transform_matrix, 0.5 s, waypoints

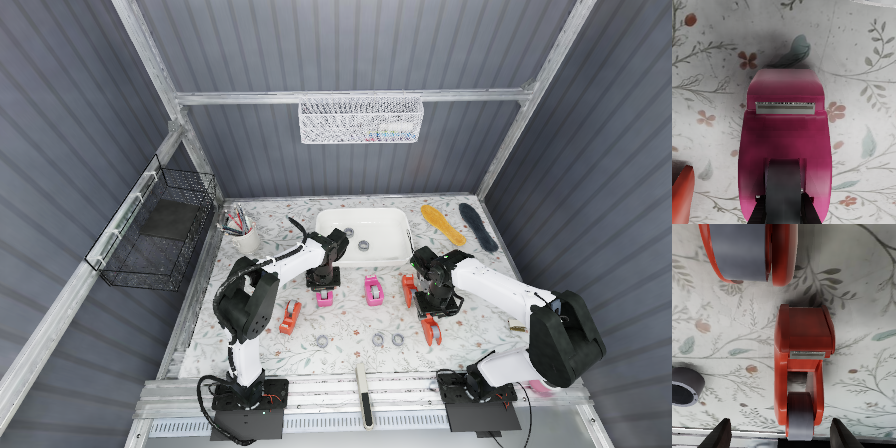R 178 -207 78, -13 -1 -99, 8 -100 0, 56. L 282 107 60, 0 1 -100, 2 -100 -1, 18. Camera -121 66 886, 63 0 -77, -2 -100 -1
right matrix: 0.989 0.075 -0.127 0.178 0.075 -0.997 -0.007 -0.207 -0.127 -0.003 -0.992 0.078; gripper: 0.056
left matrix: 1.000 0.021 0.000 0.282 0.021 -1.000 0.008 0.107 0.000 -0.008 -1.000 0.060; gripper: 0.018

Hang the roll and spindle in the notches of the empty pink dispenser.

right matrix: 0.990 0.067 -0.125 0.178 0.065 -0.998 -0.013 -0.207 -0.126 0.005 -0.992 0.057; gripper: 0.021
left gripper: 0.000
